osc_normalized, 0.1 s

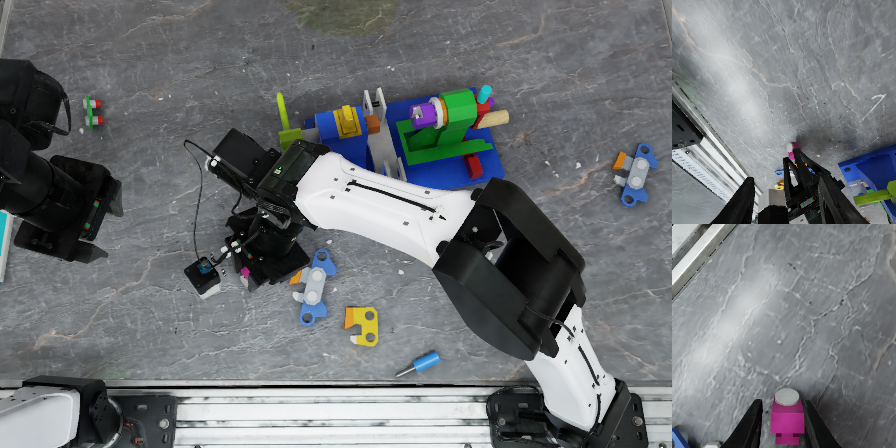R 192 115 36, -32 39 -86, 79 61 -1, 30. L 211 264 174, 0 -16 -99, 96 -28 4, 47. Camera 3 6 815, 32 -1 -95, -1 -100 1

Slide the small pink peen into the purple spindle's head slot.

[0.000, 0.000, 0.000, 0.000, 0.000, 0.000, 0.41, 0.000, 0.000, 0.000, 0.000, 0.000, 0.000, 0.00]
